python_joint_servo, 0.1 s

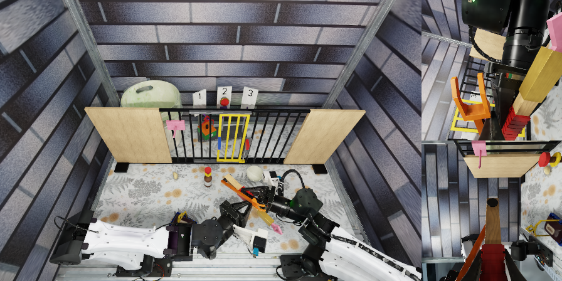R joints 43 41 21 19 -25 89, 174 -50 252, 38 92 -2, -2 -2 -100, 23. L joints -88 65 41 19 -40 71, 120 -53 292, 66 -75 -6, -25 -14 -96, 0. Camera -128 70 886, 64 -1 -77, 0 -100 1
right.servo_j([0.757, 0.718, 0.362, 0.335, -0.431, 1.559])
right.gripper.move(0.023)
left.servo_j([-1.544, 1.129, 0.723, 0.332, -0.703, 1.237])
left.gripper.move(0.000)

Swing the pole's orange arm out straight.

right.servo_j([0.757, 0.717, 0.362, 0.335, -0.431, 1.560])
right.gripper.move(0.000)
left.servo_j([-1.523, 1.109, 0.780, 0.297, -0.678, 1.156])
